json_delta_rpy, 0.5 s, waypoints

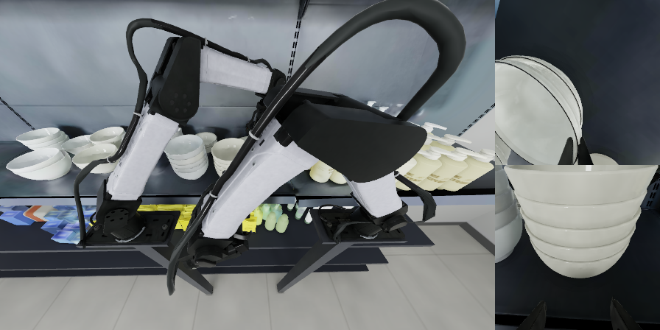R 107 49 41, 97 4 -24, 4 -100 1, 54. L 305 -36 74, 23 15 -96, -76 -59 -28, 2. Camera -169 8 394, 74 -2 -67, -2 -100 1

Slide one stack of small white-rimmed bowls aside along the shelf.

{"right": {"position": {"x": 0.0, "y": 0.1, "z": 0.2}, "rotation": {"roll": 0.0, "pitch": -0.1, "yaw": 0.1}, "grip": 0.57}, "left": {"position": {"x": -102.4, "y": -64.1, "z": -8.5}, "rotation": {"roll": 2.6, "pitch": -0.8, "yaw": -27.1}, "grip": 0.00}}
